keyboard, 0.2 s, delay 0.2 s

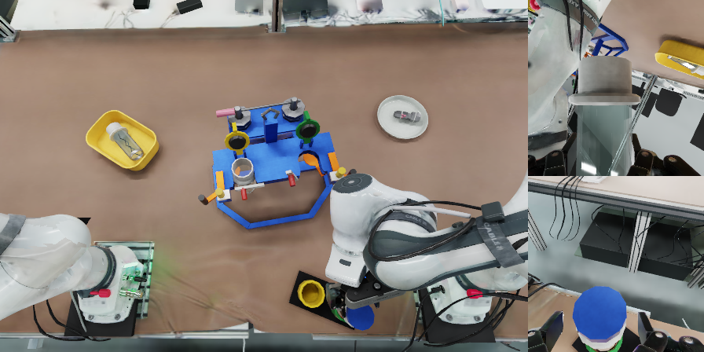R 206 730 -80, 17 72 -68, -96 -2 -26, 77. L -725 637 39, 82 8 57, -55 41 73, 53. Camera 934, -2 94 33, 100 2 0

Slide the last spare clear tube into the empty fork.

R> d4 r8 w9 L> d7 r15 s22 k3 e2 l2 x40
